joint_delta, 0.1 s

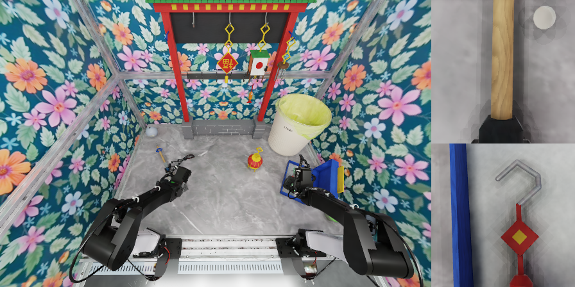R joints -4 74 23 -3 10 29, 287 -358 21, 55 -23 -81, -54 -83 -14, 14. L joints -21 81 33 -22 -23 -48, 270 274 17, 42 27 -87, 51 -86 -1, 24. Camera -46 62 799, 62 0 -78, 0 -100 0

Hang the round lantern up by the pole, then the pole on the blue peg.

R494471532412493496486 L497469519430498501476
